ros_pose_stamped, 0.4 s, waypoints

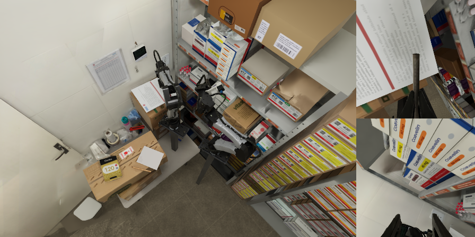R 187 70 448, 90 42 13, 31 -40 -86, 43. L 206 353 133, 28 4 -96, 72 -67 18, 7. Camera -493 -194 1407, 37 24 -90, 55 -84 0
right_pose: {position: {x: 0.1870, y: 0.0704, z: 0.4477}, orientation: {x: -0.629, y: 0.201, z: -0.552, w: 0.509}}
right_gripper: {position: 0.0430}
left_pose: {position: {x: 0.2060, y: 0.3532, z: 0.1332}, orientation: {x: 0.903, y: 0.407, z: 0.136, w: 0.040}}
left_gripper: {position: 0.0070}

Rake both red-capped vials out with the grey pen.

right_pose: {position: {x: 0.1870, y: 0.0704, z: 0.4478}, orientation: {x: -0.628, y: 0.201, z: -0.552, w: 0.510}}
right_gripper: {position: 0.0417}
left_pose: {position: {x: 0.2368, y: 0.2922, z: 0.2348}, orientation: {x: 0.844, y: 0.474, z: 0.158, w: 0.198}}
left_gripper: {position: 0.0000}
